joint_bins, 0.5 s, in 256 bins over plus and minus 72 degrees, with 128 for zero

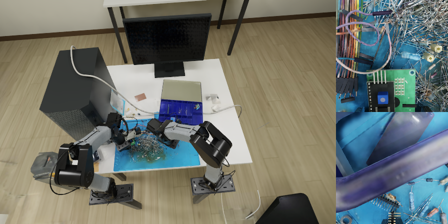R joints 46 100 58 -45 16 81, 238 -66 15, 23 -15 -96, -57 -82 0, 8. L joints -9 87 44 -40 11 58, 247 178 14, 9 -20 -98, -93 -38 0, 50. Camera -141 -42 931, 53 -2 -85, -8 -100 -3

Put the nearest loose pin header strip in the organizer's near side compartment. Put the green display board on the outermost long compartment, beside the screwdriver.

128 127 128 128 128 128 1 128 127 128 128 128 128 77
